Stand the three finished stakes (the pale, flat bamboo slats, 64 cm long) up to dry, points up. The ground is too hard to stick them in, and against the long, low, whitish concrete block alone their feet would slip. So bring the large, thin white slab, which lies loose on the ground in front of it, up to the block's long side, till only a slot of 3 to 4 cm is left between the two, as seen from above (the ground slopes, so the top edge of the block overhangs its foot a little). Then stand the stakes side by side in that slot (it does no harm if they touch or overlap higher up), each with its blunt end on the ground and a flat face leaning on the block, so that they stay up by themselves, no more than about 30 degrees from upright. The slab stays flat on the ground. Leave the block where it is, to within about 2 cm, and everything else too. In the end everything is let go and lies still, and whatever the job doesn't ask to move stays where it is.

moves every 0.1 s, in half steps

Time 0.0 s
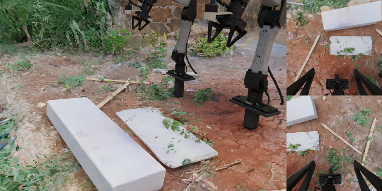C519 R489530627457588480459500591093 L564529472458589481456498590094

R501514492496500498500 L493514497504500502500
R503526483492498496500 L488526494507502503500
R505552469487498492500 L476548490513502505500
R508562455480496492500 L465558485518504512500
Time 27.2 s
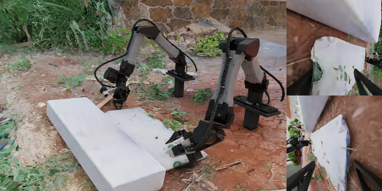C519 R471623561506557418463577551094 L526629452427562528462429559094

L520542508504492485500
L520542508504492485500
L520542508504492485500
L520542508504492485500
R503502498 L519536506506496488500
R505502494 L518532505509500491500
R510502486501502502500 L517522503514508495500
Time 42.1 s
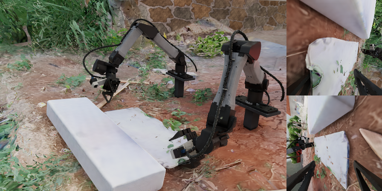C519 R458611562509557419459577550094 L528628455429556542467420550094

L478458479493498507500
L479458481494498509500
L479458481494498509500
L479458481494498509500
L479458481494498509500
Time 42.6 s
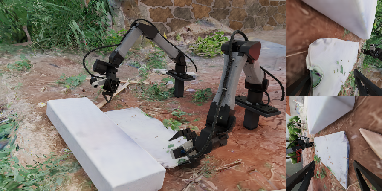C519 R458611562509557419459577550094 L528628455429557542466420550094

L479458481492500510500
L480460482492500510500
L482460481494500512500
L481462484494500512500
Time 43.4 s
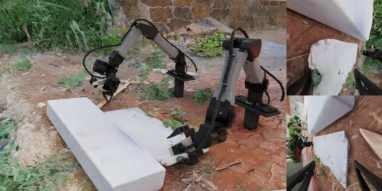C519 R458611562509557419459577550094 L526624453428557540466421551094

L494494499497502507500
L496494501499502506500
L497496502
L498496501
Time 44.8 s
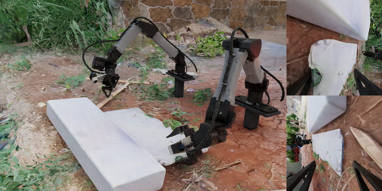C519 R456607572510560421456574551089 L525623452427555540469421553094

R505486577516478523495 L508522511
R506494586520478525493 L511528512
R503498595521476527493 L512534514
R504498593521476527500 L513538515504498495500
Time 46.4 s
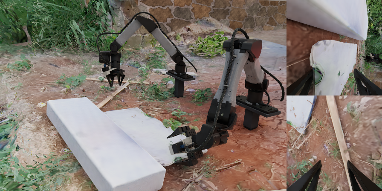C519 R457614624502587451414526543064 L526623451425553539472421554094

R510514598526472523500 L547560497513498484500
R511514600526472523500 L548560498512498482500
R508512595524474524500 L546560502512498482500
R506512596524474524500 L546556507514498478500
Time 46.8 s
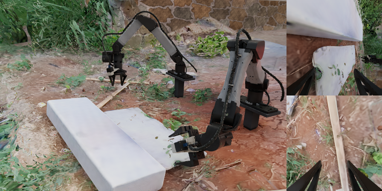C519 R458618638497591459407513535064 L525618445421548538480421557094

R506512596526472523500 L554564521517496469500
R504510583524476520500 L556568527519494465500
R505506570520478518500 L554556525519494465500
R505502555516482513500 L555544523516494464500
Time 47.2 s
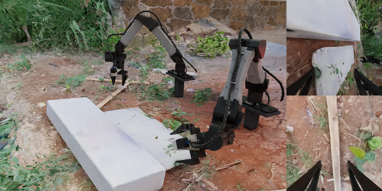C519 R458620649492594466404502528064 L526616444420546539482420557094

R506498540514486510500 L552548522516494464500
R506494525511490505500 L553550524516494464500
R509494516508492501500 L556558527518496463500
R509492513504496499500 L558564530520496462500
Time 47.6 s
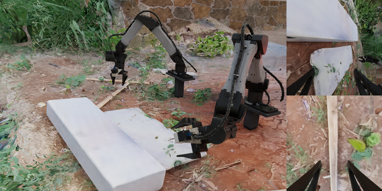C519 R457621652489594469403496523064 L527609443420545539484421559094

R510492510 L557564529520496462500
R511492509 L554566528518494463500
R511492509 L552566529518494463500
R512494506 L552566529518494463500
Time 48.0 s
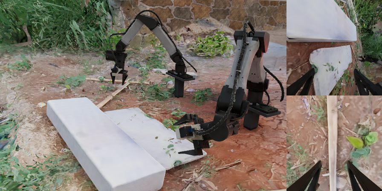C519 R457620654488595470403495522064 L528606443420545539485421560094

R511500502 L553568531520494462500
R510502500 L553576531520494462500
R508504497 L551582530520494462500
R503502498 L551588530521494461500
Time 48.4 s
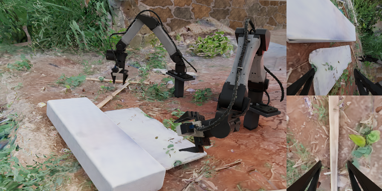C519 R458620654490595470403496522064 L528603442420545539485422560094

L549588532521494461500
L548588530521494461500
L547588528520494462500
L546586527518494463500
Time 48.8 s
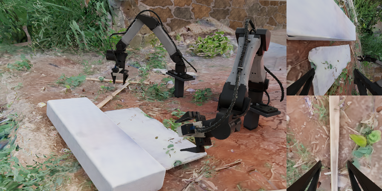C519 R458620654490595470403497522064 L530604443421546540483420558094

L540582523516494467500
L534572520512496472500
L521552512507498478500
L511526502498498487500
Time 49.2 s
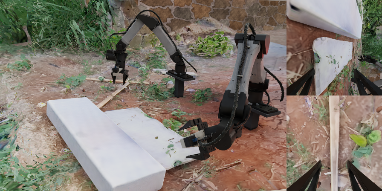C519 R458620654490595470403497522064 L534614447426552543472419552094

L502506496495500493500
L498500494
L497494495
L495492496
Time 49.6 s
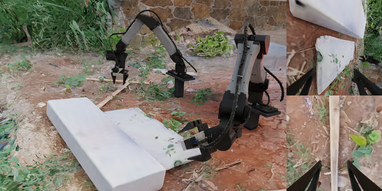C519 R458620654490595470403497522064 L535615447428555542470420552094

L495492496
L495492496
L495492496
L495492496
L496494498
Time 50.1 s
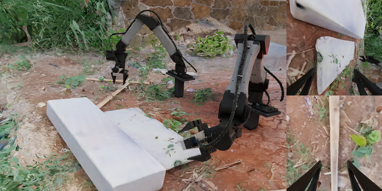C519 R458620654490595470403497522064 L535615446428555542470421553094

L497494500
L498496501
L498496501
L498496501
L498496501
L498496501
L493508500
L490518500
L483538500500502503500
L478558501
L480572507
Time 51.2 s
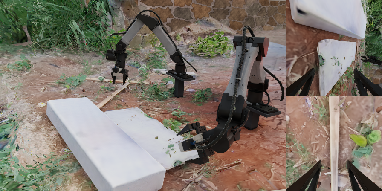C519 R458620654490595470403497522064 L533617445427555541472421555094

L486572512507500500500
L490556510507500500500
L489544505
L487528509
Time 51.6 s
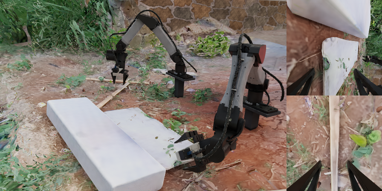C519 R458620654490595470403497522064 L532625446428555542472421554094

L485520518
L481514528
L480514538
L484508540506498498500
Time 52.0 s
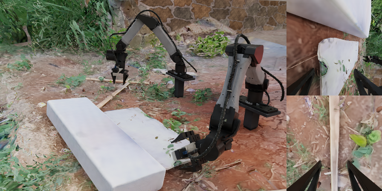C519 R458620654490595470403497522064 L529627449428554543473421555094

L486498532
L489482515500496503500
L490468500498496504500
L493466497495496503500
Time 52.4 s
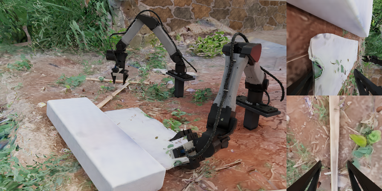C519 R458620654490595470403497522064 L528627453428554544472420553094

L495468496495496503500
L497472500496498505500
L498474501
L498480501501498504500
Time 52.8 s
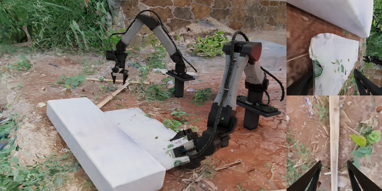C519 R458620654490595470403497522064 L529627453428555542471421554094

L500486503
L501488504
L499490506504498502500
L499490506
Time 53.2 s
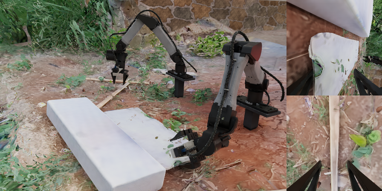C519 R458620654490595470403497522064 L529627454428555542471421554094

L498488504
L500488503
L498488501
L500490503
L500490503
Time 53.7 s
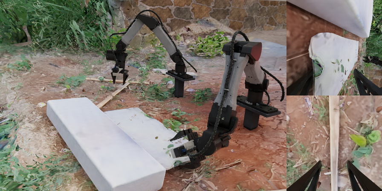C519 R458620654490595470403497522064 L529627454428555542471421554094

L500490503
L500490503
L500490503
L498490501
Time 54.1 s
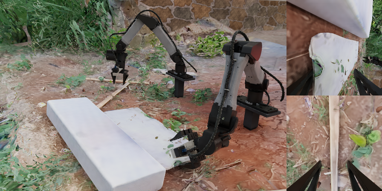C519 R458620654490595470403497522064 L529627454427555542471421553094

L498486501
L497482500
L497476500500502503500
L493470497
L493470497497502507500
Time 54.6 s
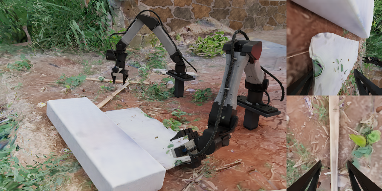C519 R458620654490595470403497522064 L529627454428556542469421553094

L492468496497502507500
L492470496497502507500
L492474496497502507500
L496476498499500508500
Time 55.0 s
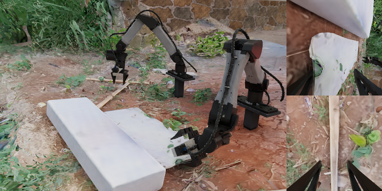C519 R458620654490595470403497522064 L530626454429556542469421553094

L498478501499500508500
L498482501499500508500
L494482499499500508500
L490482497499500508500
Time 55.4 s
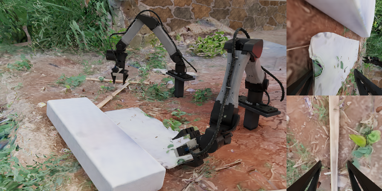C519 R458620654490595470403497522064 L532627456429557541467421552094

L489482495499502508500
L489482495499502508500
L489482495499502508500
L488482494499502508500
L489482495499502508500
L489482495499502508500
L489482495499502508500
L489482495499502508500
L489482495499502508500
L488482494499502508500
L485482493499502508500
L484482491499502508500
L480482489499504508500
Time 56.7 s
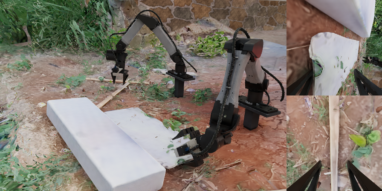C519 R458620654490595470403497522064 L532627455429557542467421552094

L479482488499504508500
L479484488497504510500
L480488489495504511500
L480492489495504511500
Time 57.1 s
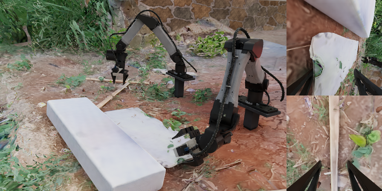C519 R458620654490595470403497522064 L531626455430557543466420550094

L481496491495504511500
L483500493495504511500
L483504493495504511500
L483504493495504511500
L483504493495504511500
L483504493495504511500
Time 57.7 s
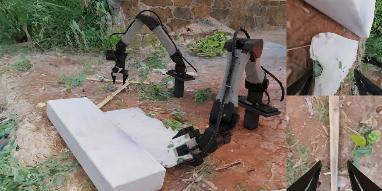C519 R458620654490595470403497522064 L531626455430557543466420550094

L483504493495504511500
L485506493494504509500
L490510497495502506500
L494510499495502503500
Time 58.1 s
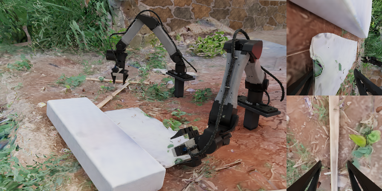C519 R458620654490595470403497522064 L529626454428555543470420551094

L497506500
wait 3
L503502500
L504502502
L506502505
L509504506500498500500
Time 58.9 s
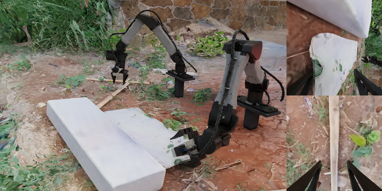C519 R458620654490595470403497522064 L529626454428554543471420552094

L509504506
L509504506
L509502506
L509504506
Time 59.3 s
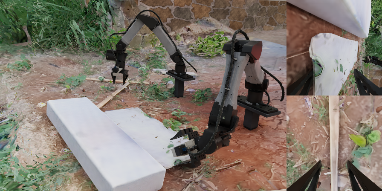C519 R458620654490595470403497522064 L529627454427554542472420554094

L509506506
L509508506504498495500
L508506504504498495500
L508506504504498495500
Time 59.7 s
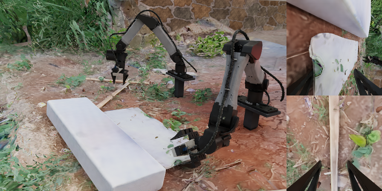C519 R458620654490595470403497522064 L529627454427554541472421554094

L508506504504498495500
L508506504504498495500
L508506504505498494500
L508506504505498494500
L508506504505498494500
L506506505507498495500
L508506504504498495500
L506506505504498495500
L506506505505498497500
L506506505
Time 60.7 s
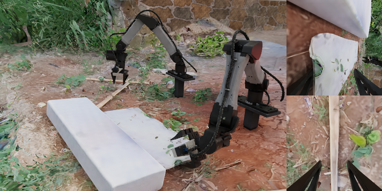C519 R458620654490595470403497522064 L529627454427554541471420553094

L505504504
L505504504
L503504505
L506504505
L506502505
L507500507
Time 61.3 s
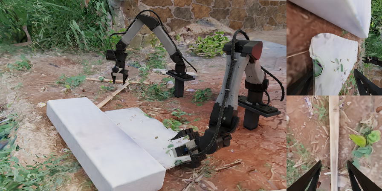C519 R458620654490595470403497522064 L529627454426554541472420553094

L507498507
L507498507
L507498507
L507500507
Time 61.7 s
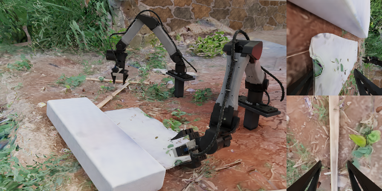C519 R458620654490595470403497522064 L530627454426553541472420553094

L507500507
L507504507
L507508507
L509512506503498493500
L510516508503498493500
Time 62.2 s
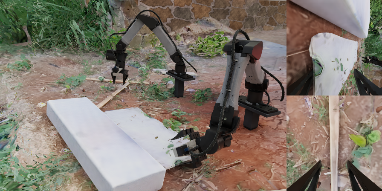C519 R458620654490595470403497522064 L530627455426553541472420553094

L514520510503500490500
L516526509504500488500
L516526509504500488500
L517528510504500488500
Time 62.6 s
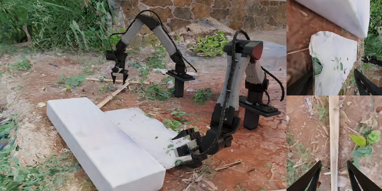C519 R458620654490595470403497522063 L530627455426552542473419552094

L515528507504498488500
L515528507502498489500
L515528507504498488500
L515528507504498488500
L515528507502498489500
L515528507502498489500
L508526501499500491500
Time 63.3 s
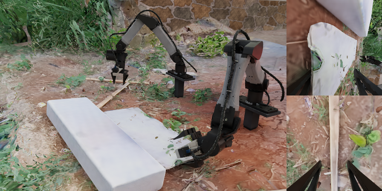C519 R458620654490595470403497522063 L533628458427553544470418548094

L499520488492500496500
L498518487492500496500
L499518488490500497500
L499518488490500497500
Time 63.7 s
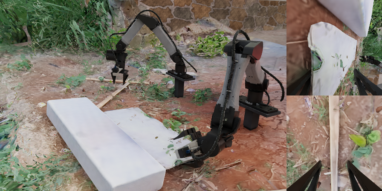C519 R458620654490595470403497522063 L533628458428553545469417547094

L499518488490500497500
L499518488490500497500
L500514490490500500500
L500510493488500501500
L499504496487500502500
L500498497486502505500
L498494494485502503500
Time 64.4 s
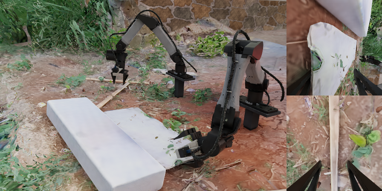C519 R458620654490595470403497522063 L533628458427552544471417548093

L497490492487502502500
L497490492488500501500
L496488491488500501500
L496484491488500501500
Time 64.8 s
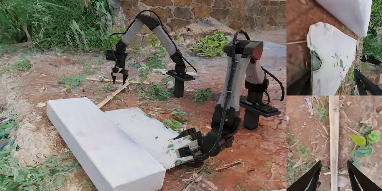C519 R458620654490595470403497522063 L533628458427552544471417549093

L498480490488500501500
L498476490488500501500
L498474490488500501500
L498474490488500501500
L498474490488500501500
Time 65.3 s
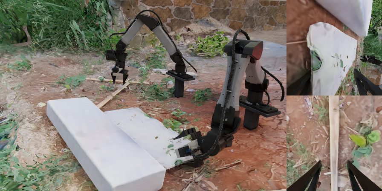C519 R458620654490595470403497522063 L533628458427552544471418549093

L499478491490500502500
L501482494491502501500
L500486497492502503500
L502492499493502505500
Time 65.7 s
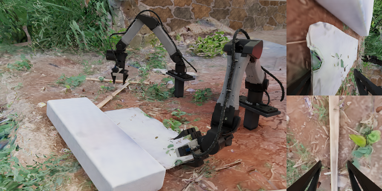C519 R458620654490595470403497522063 L533628458428554543470419551093

L503496500495502503500
L504500502495502503500
L506502505
L506504505
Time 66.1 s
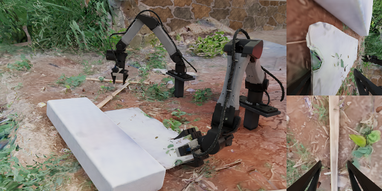C519 R458620654490595470403497522063 L533628458427554543471419552093

L506502505
L505502504
L505502504
L505502504
L505502504
L503502505
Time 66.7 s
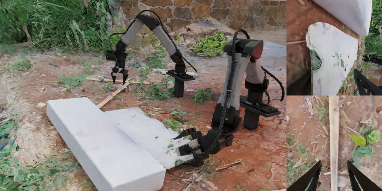C519 R458620654490595470403497522063 L533628458427553542472420553093

L502502503
L502502503
hold
hold
